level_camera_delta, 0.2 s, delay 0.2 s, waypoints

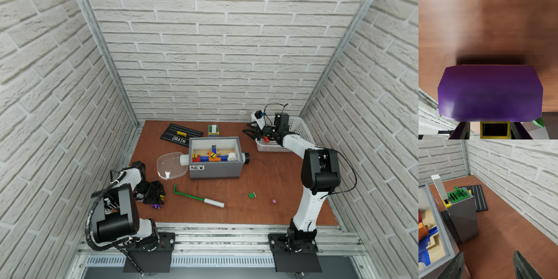R 220 656 651, -80 32 51, 53 0 85, 56. L -217 817 319, 43 90 -1, 0 1 100, 42. Camera 865, 1 76 65, 100 -2 0

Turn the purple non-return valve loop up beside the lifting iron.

R467481459499501500501 L484449506503500501501
